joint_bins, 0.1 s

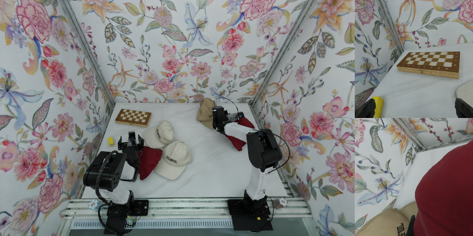R joints 18 112 72 2 52 76, 497 -284 146, 70 -61 -38, -67 -36 -65, 4. L joints -6 94 9 78 -24 13, 348 336 124, 95 31 -10, 27 -93 -26, 94. Camera -131 59 877, 64 -1 -77, -1 -100 0

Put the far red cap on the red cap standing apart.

129 130 127 129 129 131 0 128 128 128 128 128 128 255
